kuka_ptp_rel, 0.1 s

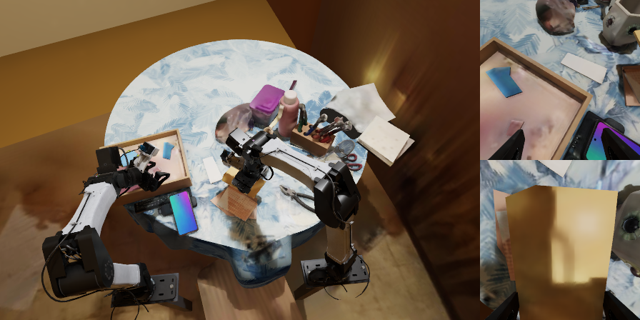R joints 39 110 94 -66 -2 -11, 300 -54 111, 7 11 -99, 77 -64 -2, 80. L joints 8 81 53 -26 39 37, 357 251 148, 54 -56 -63, -70 -72 4, 74. Camera -139 -7 942, 54 -3 -84, -9 -100 -2

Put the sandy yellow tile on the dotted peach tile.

R: PTP_REL {A1 1.30, A2 -0.56, A3 -3.14, A4 2.68, A5 -0.05, A6 1.00}
R: GRIP(39.7)
L: GRIP(73.3)
